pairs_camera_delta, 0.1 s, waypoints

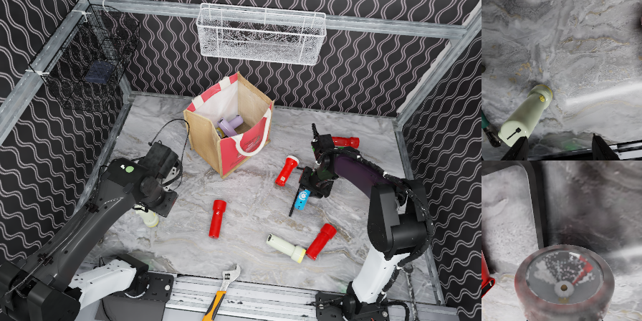R 223 106 941, -21 47 86, 88 48 -4, 33. L -224 118 768, -7 34 94, 91 41 -8, 53. Camera 884, 2 -53 -85

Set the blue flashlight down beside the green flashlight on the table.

R: position x=-18 y=-13 z=-37 rotation rx=-0.5 ry=-3.0 rz=+3.6 grip=-21 | L: position x=+20 y=-5 z=-7 rotation rx=+4.6 ry=+1.6 rz=+7.4 grip=+1
